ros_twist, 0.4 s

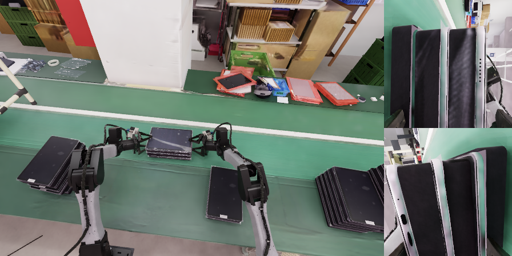R 544 15 74, 15 95 -28, -14 -26 -95, 78. L 528 257 82, 46 -85 -25, 6 -25 97, 93. Camera -42 -14 890, 66 4 -75, 10 -99 3

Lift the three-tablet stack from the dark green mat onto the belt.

right_twist: {linear: {x: 0.008, y: 0.006, z: -0.003}, angular: {x: -0.01, y: -0.11, z: 0.00}}
right_gripper: {position: 0.072}
left_twist: {linear: {x: -0.006, y: -0.010, z: -0.017}, angular: {x: -0.04, y: -0.04, z: -0.03}}
left_gripper: {position: 0.093}
